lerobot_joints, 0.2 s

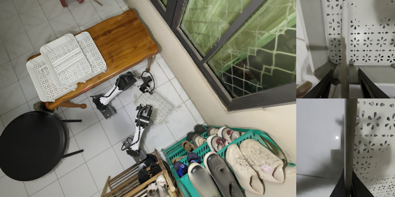R joints 34 155 62 9 -6 -68, 267 -27 65, 4 15 -99, 98 21 7, 4. L joints -3 157 89 -17 14 76, 432 167 100, 8 -23 -97, -98 -18 -4, 56. Camera 236 -124 1402, 12 16 -98, 79 -62 0
{"right_j1.pos": 34.2, "right_j2.pos": 154.5, "right_j3.pos": 61.6, "right_j4.pos": 9.3, "right_j5.pos": -5.8, "right_j6.pos": -67.8, "right_grip.pos": 4, "left_j1.pos": -3.4, "left_j2.pos": 157.0, "left_j3.pos": 88.8, "left_j4.pos": -17.1, "left_j5.pos": 13.6, "left_j6.pos": 76.3, "left_grip.pos": 61}

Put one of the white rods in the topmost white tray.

{"right_j1.pos": 33.8, "right_j2.pos": 156.1, "right_j3.pos": 62.1, "right_j4.pos": 9.7, "right_j5.pos": -7.2, "right_j6.pos": -68.6, "right_grip.pos": 0, "left_j1.pos": -3.7, "left_j2.pos": 157.7, "left_j3.pos": 89.0, "left_j4.pos": -16.8, "left_j5.pos": 15.1, "left_j6.pos": 75.4, "left_grip.pos": 61}
